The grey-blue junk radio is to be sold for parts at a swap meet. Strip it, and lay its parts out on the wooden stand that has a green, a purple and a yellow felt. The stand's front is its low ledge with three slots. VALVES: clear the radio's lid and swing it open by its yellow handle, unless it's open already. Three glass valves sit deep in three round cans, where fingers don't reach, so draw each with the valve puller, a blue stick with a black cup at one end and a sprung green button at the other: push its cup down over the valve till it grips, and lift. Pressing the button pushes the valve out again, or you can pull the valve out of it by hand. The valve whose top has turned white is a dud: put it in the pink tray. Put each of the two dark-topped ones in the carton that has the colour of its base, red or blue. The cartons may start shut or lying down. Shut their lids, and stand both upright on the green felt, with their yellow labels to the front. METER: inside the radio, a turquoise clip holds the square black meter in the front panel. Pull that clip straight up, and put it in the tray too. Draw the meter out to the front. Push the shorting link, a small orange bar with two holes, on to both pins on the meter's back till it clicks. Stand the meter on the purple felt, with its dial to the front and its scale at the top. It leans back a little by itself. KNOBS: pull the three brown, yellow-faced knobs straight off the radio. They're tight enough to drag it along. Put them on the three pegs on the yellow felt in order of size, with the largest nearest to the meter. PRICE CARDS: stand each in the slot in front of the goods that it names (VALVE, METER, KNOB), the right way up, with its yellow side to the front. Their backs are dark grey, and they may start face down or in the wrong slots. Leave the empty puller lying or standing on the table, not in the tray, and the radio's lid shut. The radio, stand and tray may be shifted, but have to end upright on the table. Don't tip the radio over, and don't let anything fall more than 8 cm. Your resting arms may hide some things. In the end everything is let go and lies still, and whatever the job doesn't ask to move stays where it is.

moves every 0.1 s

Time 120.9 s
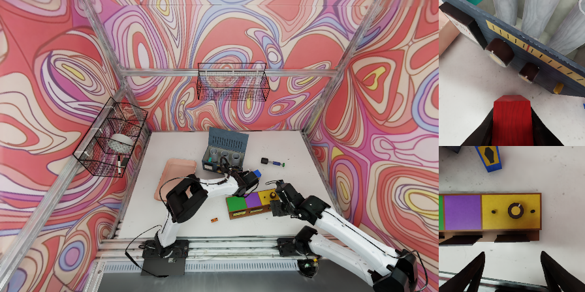C550 R571702326495591540599498516078 L510710363478577560594501534036

hold
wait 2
L501499500500500500522
L501499501500500500522
L501499501500500500516
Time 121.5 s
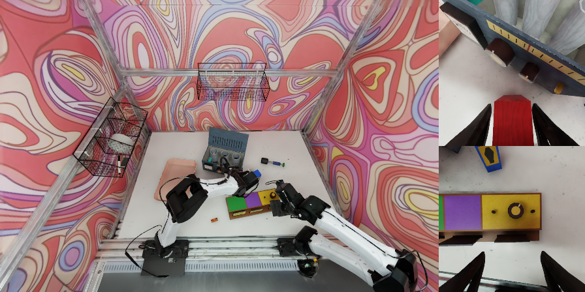C550 R571702326495591540599498516078 L510710363478577560594501534056

L502499501
L502499501
hold
R484495505501490507493 L499491493499500501500
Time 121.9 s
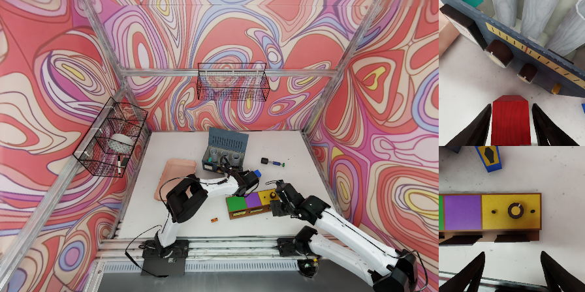C550 R571702326494591540599499517077 L510710363478577560594501534056

R469490509502479514493 L498482486498500503500
R454480518506469522483 L503473480495505500500
R444473524510462527487 L509466477492510495500
R440472529516459528480 L509467483488519488500
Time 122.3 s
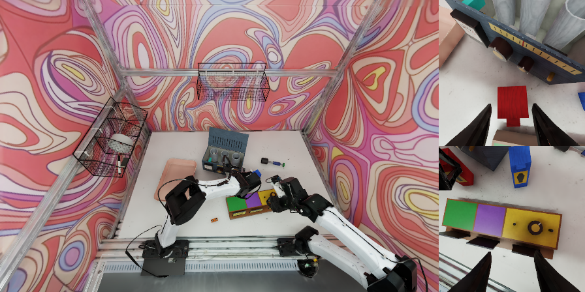C550 R562698332469586541591515538057 L512705358479579558595503529056

R438473530520457528486 L512469488484527481500
R440478528524457527480 L507477492485537477500
R444482526527459526487 L503484497487544475500
R450489520528462523483 L503488499496549474500
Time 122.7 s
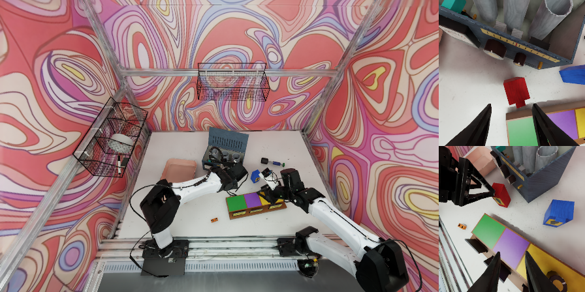C550 R547694342437568538567524570032 L507699356508588546599489504056

R454493517528465521489 L509485500505552471500
R459495515528468520486 L512483500516553471500
R463496513528471519491 L513480501524552470500
R467497510527475517489 L512478503533550472500
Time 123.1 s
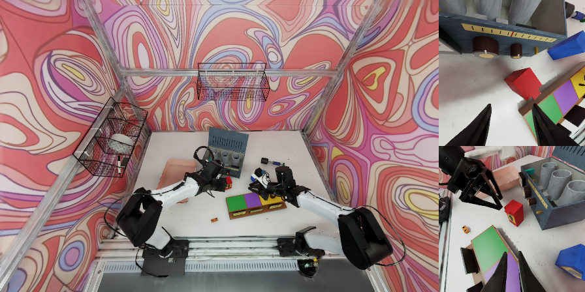C550 R537697348420551531545518587016 L502702356539584538591472470056

R469498508526477516493 L511476504539547473500
R470502507522480514495 L510475504544544475500
R472507506519483512500 L509473504547541477500
R471510500514486509496 L508474503547536479500
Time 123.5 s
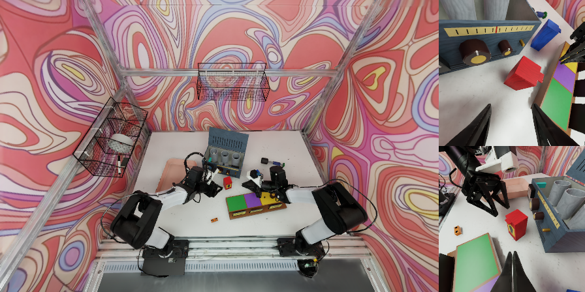C550 R529703353410537524528506596002 L497707356568563538567470432056

R471509498511488508500 L506479502545533482500
R475506497507491506500 L505484499540528485505
R479506497503494504500 L504483498536525487505
R487502497501496503500 L505480498533521488500
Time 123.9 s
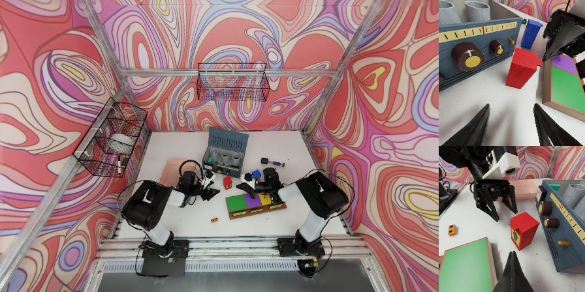C550 R523707353408533519521501598000 L495712356579549537551481416061

R492500496500497502500 L504480498529518489500
R497501497 L506483498525515491500
R498501496 L508486498522514492500
R498502496 L512489498518512493500
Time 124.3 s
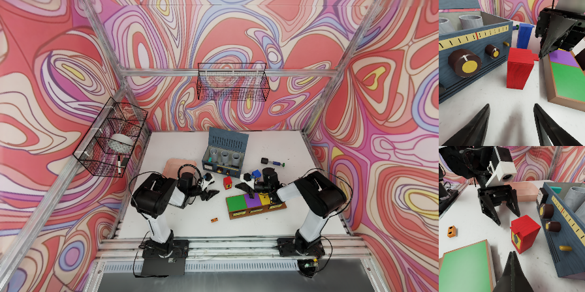C550 R521706353407532519520500598000 L495714357584540536542492410061

R498502496 L515491497513510494500
R498502496 L513486498512509494500
R499502496 L511480499512508494500
R499501496 L509478500512507494500
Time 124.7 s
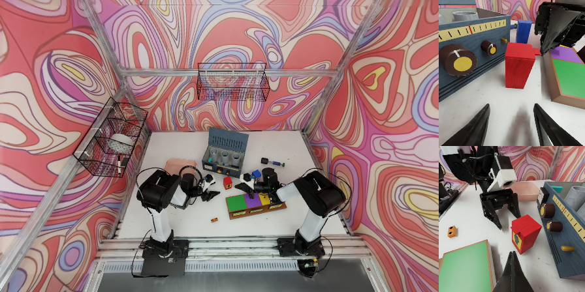C550 R521707353407532518519501598000 L496716357585539535541494409061

R499501497 L508480498511507494500
R500501497 L508481497510507494500
R500501498 L508482496509507495500
L507484496508507495500
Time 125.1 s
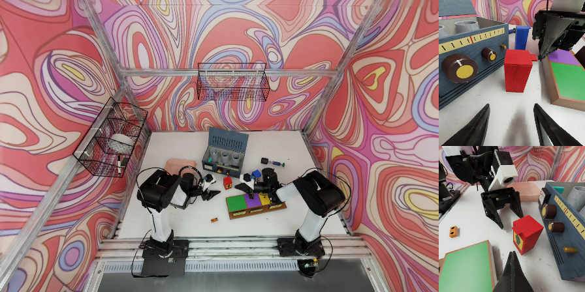C550 R520707352407531517518501598000 L497714357587535535538497408061

L505488496506505496500
L503491498504503497500
L501495499
hold
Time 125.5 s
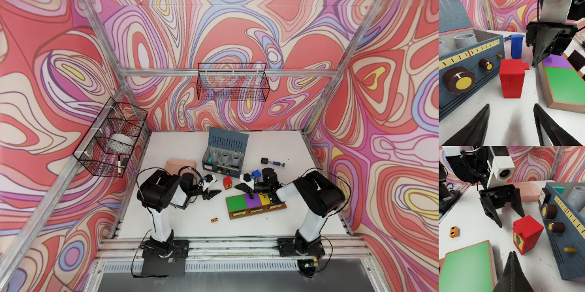C550 R520707352407531517518501598000 L499711357589531533535500406061

hold
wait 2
L499502499
L499502499
hold
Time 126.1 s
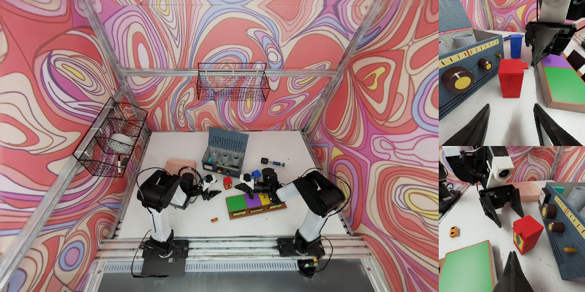C550 R520707352407531517518501598000 L499711357589531533534500406061

hold
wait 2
L507502506501499501500
L514504511502498501500
L522507514
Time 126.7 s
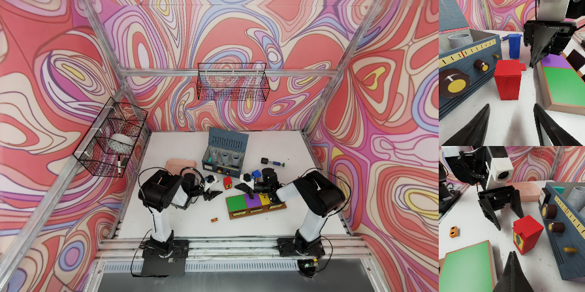C550 R520707352407531517518501598000 L501712357589531532533501406061

L526510517501498500500
L524508517
L521506516
L517503515500497499500
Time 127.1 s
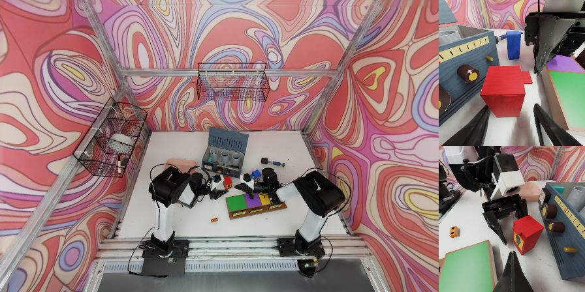C550 R520707352407531517518501598000 L509715359590532531532501405061

L514503514500497499500
L509502512
L505502509
L502501507
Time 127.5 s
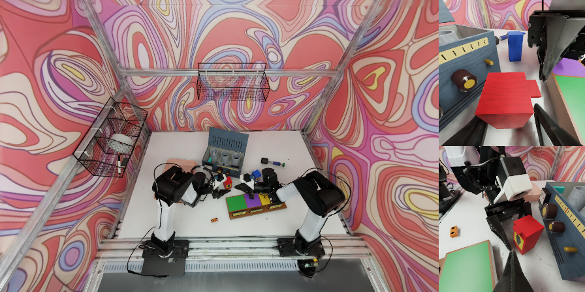C550 R520707352407531517518502598000 L512716360589532532533501406061

L502501507
L502501506
L502501506
L501500505
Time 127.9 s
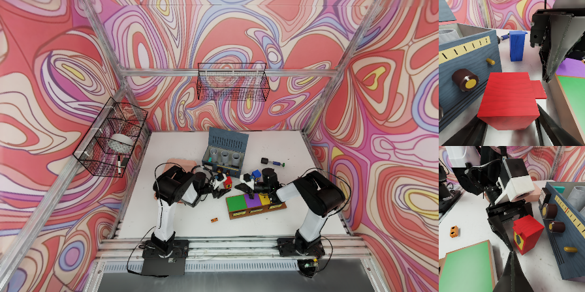C550 R520707352407531517518502598000 L512716361589532533534501406061

L501499504
L500499502
hold
hold
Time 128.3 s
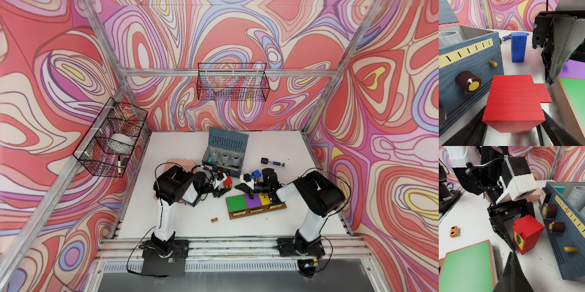C550 R521707352407532517518502598000 L512716362589531533535501406061

hold
L500501500500500500461
L500501500500500500461
L500500500500500500479
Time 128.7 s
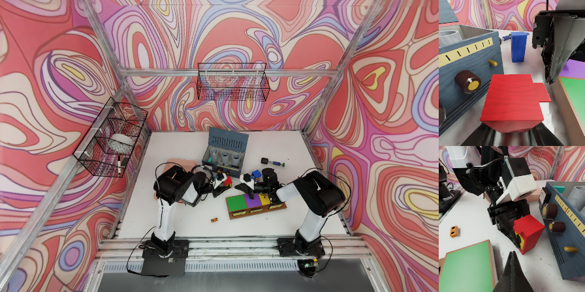C550 R521707352407532517518502598000 L512716362589531533535501406036

L500500500500500500486
L500500500500500500486
L500500500500500500486
R494501502
R487502504
R482503507
R481501512
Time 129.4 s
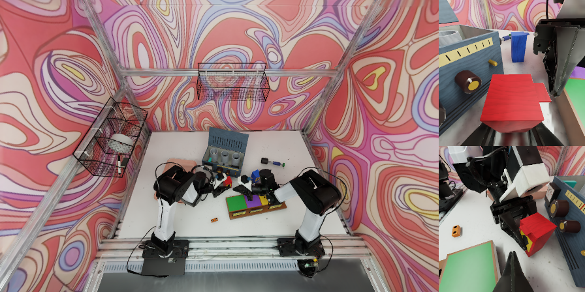C550 R518710350407534513516505599000 L512716362589531533535501406036

R483496517503502502500
R484494518504503502500
R488493515504503502500
R492492512504502502500
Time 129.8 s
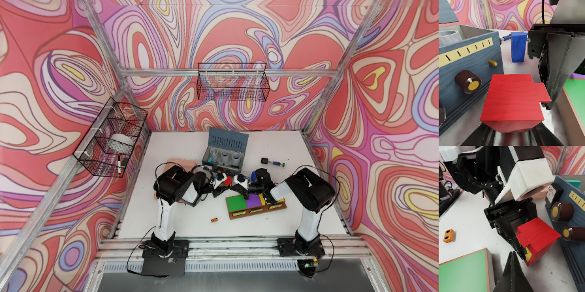C550 R514710352407534514516505599000 L512716362589531533535501406036

R495492511504502502500
R496492511504502502500
R496492511504502502500
R496492511504502502500
R496493509503502502500
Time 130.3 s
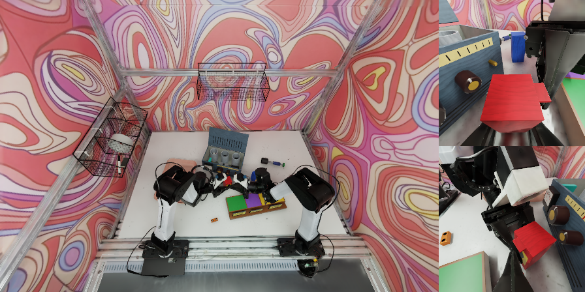C550 R513709354407532515517503598000 L512716362589531533535501406036

R498496506
R499499502
hold
R500497499499500499500
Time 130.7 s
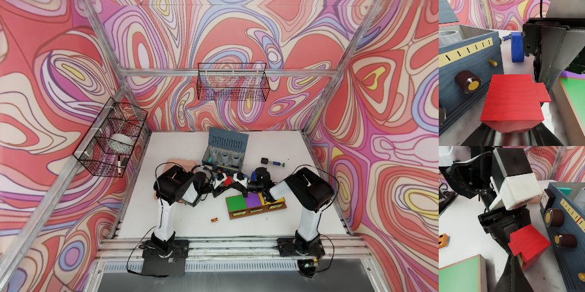C550 R513708355407531517518502598000 L512716362589531533535501406036

R500494499
R500489499
R500484499498499499500
R500479499
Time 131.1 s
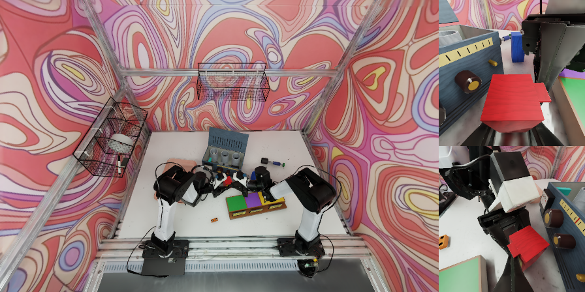C550 R513707355407533517519503598000 L512716362589531534535501406036

R500477500
R500478501
R499477503
R497476510
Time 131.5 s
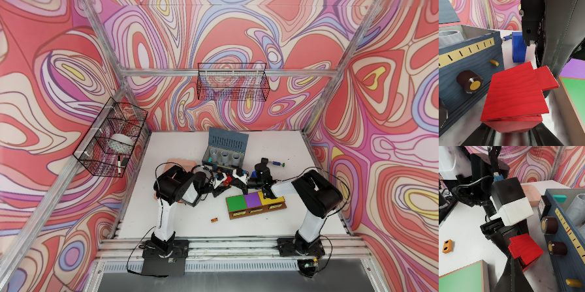C550 R512702356407534516518505598000 L512716363589531534536501407036

R495475516502499501500
R492477523504500502500 L500500497
R491480527505500502500 L502501495
R494492525 L502500495
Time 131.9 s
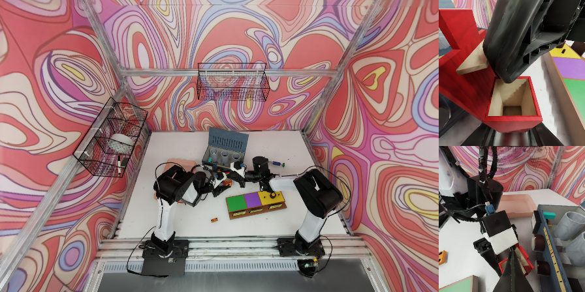C550 R508694363406529516517501598000 L512716363589531534536501407036

R498506519 L501501496
R501511509497500498500 L500501498
R503508503
R503504500
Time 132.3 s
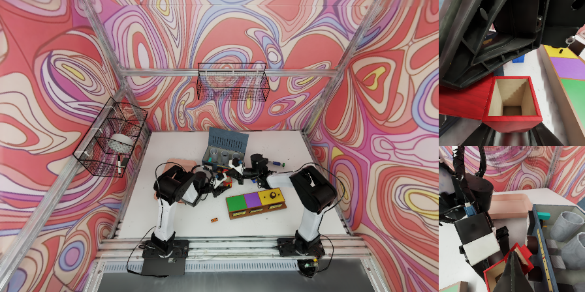C550 R507696367406530517518502598000 L512716362589531533535501406036

R504502500
R503502500
R503502500
R503502499
R502501499
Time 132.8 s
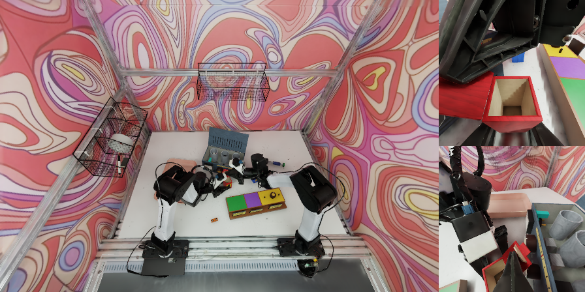C550 R508697367407531517519502598000 L512716362589531533535501406036

hold
hold
hold
hold
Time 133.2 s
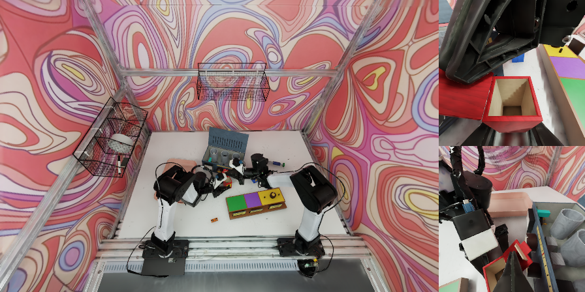C550 R508697367407532516518503598000 L512716362589531533535501406036

hold
hold
L499500501500500500522
L499500500500500500522
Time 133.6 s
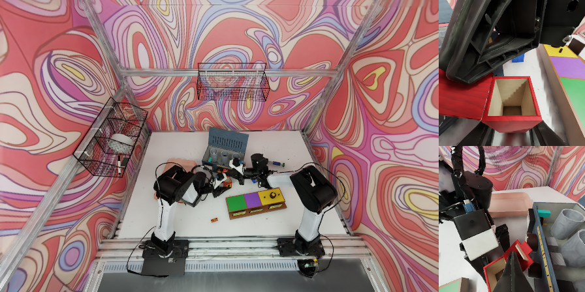C550 R508697367406531516518503598000 L512716362589531533535501406048

L499500500500500500516
hold
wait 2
R511498494498500498500
R523496487495500497500
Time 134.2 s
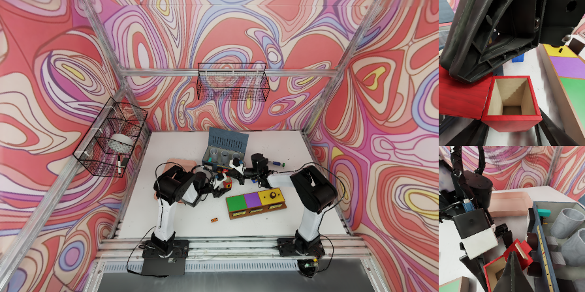C550 R508697367407532516518503598000 L512716362589531533535501406056

R546495485491510491514
R563496482487520486509
R569505484483531481520 L493496496499501500500
R570517488479540476512 L486492492498501501500
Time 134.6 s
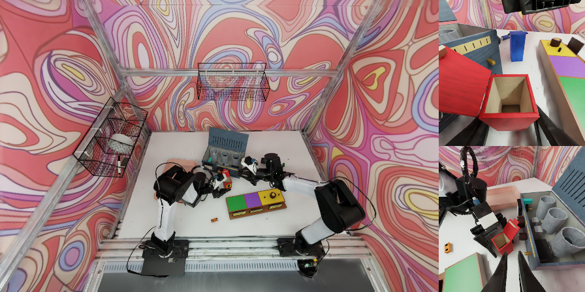C550 R526690364415542531537507593019 L511717361589532532534500406056

R569527490477544474523 L479486490
R572531490476546474516 L476477492
R570528490479545475521 L480477495502500499500
R568525490483544476514 L485483495
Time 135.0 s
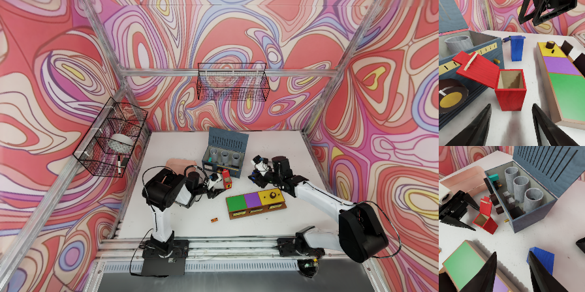C550 R543692363443564551572509569048 L504711359589531534535501406056

R557521494487538480516 L492492496
R547515499492532483509 L496495497
R528515502495521489506 L498497498
R513513506497512493500 L498496499
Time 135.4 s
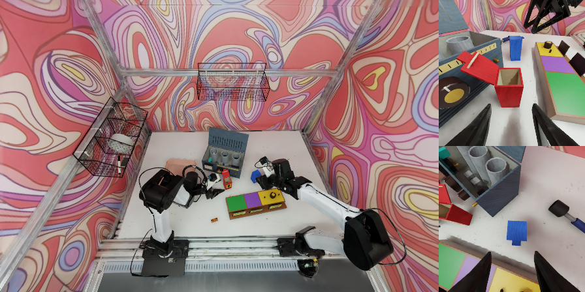C550 R555697362467576556588503547060 L503711358589532532534501406056

R505509506499507497500 L498495500
R503506505500504498500 L498495500
R502499504502503499500 L499495501
R501498504503503499500 L499498500
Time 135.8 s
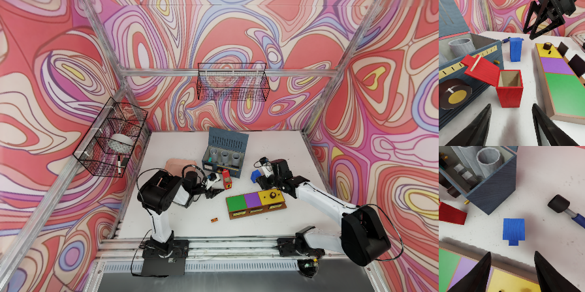C550 R556700362470578555589502545061 L503709358589531532534501406056

R501498504503503499500
R501497504503503499500
R501498503502502499500
R501499502
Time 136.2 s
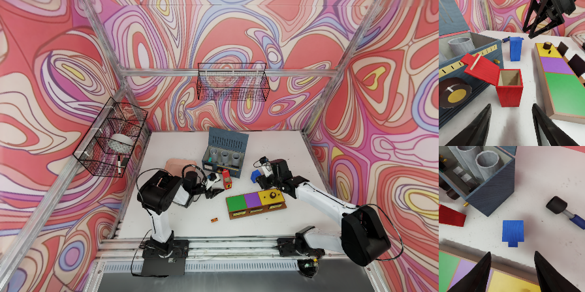C550 R556699363471577557590501544061 L503710358589532532534500406056

hold
hold
hold
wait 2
R495505507501501501500
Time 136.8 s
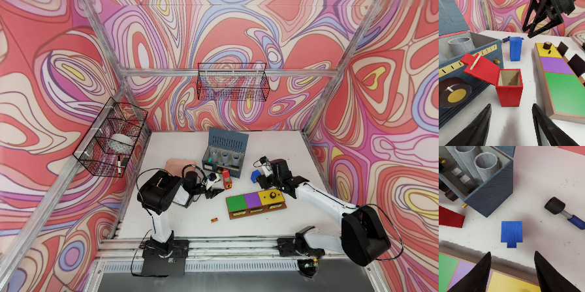C550 R556699364472577558590501543061 L503710358589532532534500406056

R491509515503501502500
R490517519503501501500
R491522520
R493521517501501500500
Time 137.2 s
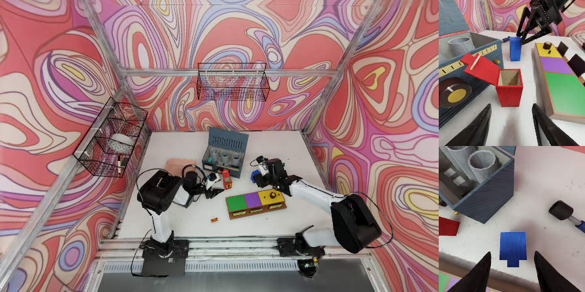C550 R553704368472576559590500543061 L503710358589532532534500406056

R494521514
R495518510499500500500
R496515508
R498509505
